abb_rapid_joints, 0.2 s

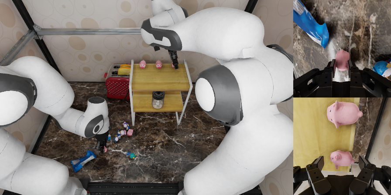R joints 19 4 -2 -104 -17 102 -117, 556 -208 357, 0 -31 -95, 100 7 -3, 71. L joints -12 1 -18 -169 -10 155 -147, 218 174 29, -26 5 -96, 95 -14 -27, 23. Camera -137 -69 892, 64 1 -77, 2 -100 0
T_ROB_R: MoveAbsJ [19.3,4.5,-2.1,-104.0,-17.4,102.3,-117.4], vmax, fine, tool0;
T_ROB_R: g_MoveTo 70.9;
T_ROB_L: MoveAbsJ [-12.1,0.8,-17.8,-169.0,-10.0,154.7,-147.0], vmax, fine, tool0;
T_ROB_L: g_MoveTo 23.3;

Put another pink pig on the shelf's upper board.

T_ROB_R: g_MoveTo 71.2;
T_ROB_L: MoveAbsJ [-12.3,0.2,-17.7,-169.0,-10.3,154.1,-146.7], vmax, fine, tool0;
T_ROB_L: g_MoveTo 0.0;
